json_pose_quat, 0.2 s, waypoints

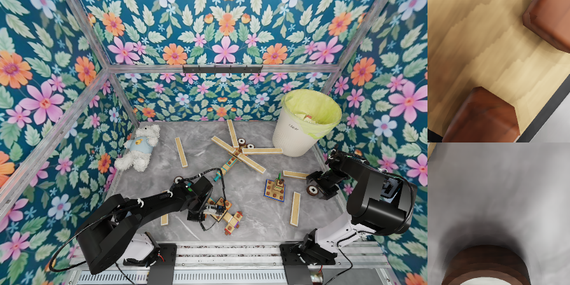R 258 -440 37, -1 2 -100, -91 -42 0, 77. L 153 111 22, -4 -24 -97, -99 12 1, 39. Camera -46 62 799, 62 0 -78, 0 -100 0
{"right": {"position": [0.258, -0.440, 0.037], "rotation": [0.006, -0.843, 0.537, 0.008], "gripper": 0.077}, "left": {"position": [0.153, 0.111, 0.022], "rotation": [0.093, 0.660, -0.742, 0.076], "gripper": 0.039}}

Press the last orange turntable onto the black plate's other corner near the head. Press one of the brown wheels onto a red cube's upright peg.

{"right": {"position": [0.262, -0.440, 0.025], "rotation": [0.004, -0.843, 0.539, 0.008]}, "left": {"position": [0.155, 0.107, 0.016], "rotation": [0.092, 0.658, -0.742, 0.084]}}
